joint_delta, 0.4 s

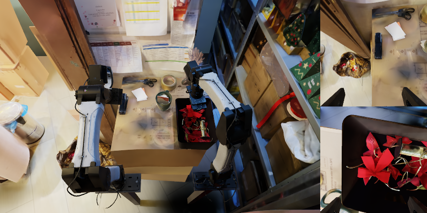R joints 17 103 97 -78 8 98, 346 -153 171, 13 -10 -99, -98 -14 -12, 89. L joints 2 72 84 -66 -3 7, 310 250 286, 58 7 -81, -3 -99 -11, 79. Camera -172 39 921, 55 -1 -83, -2 -100 0

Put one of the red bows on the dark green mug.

R509539511505488588499 L565535580363558528501
